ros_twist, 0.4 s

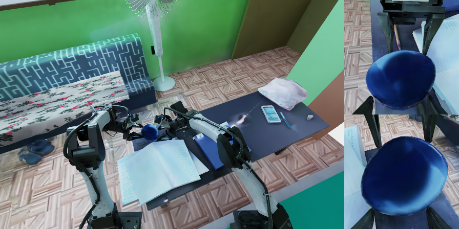R 426 136 38, -9 79 -61, 100 6 -7, 64. L 426 237 66, 10 -83 -56, -99 -15 5, 64. Camera -40 50 802, 62 2 -79, -1 -100 -3

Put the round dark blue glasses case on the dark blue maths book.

right_twist: {linear: {x: -0.029, y: -0.105, z: 0.012}, angular: {x: 0.02, y: -0.03, z: -0.10}}
right_gripper: {position: 0.063}
left_twist: {linear: {x: -0.028, y: -0.107, z: -0.001}, angular: {x: -0.01, y: 0.01, z: -0.11}}
left_gripper: {position: 0.063}
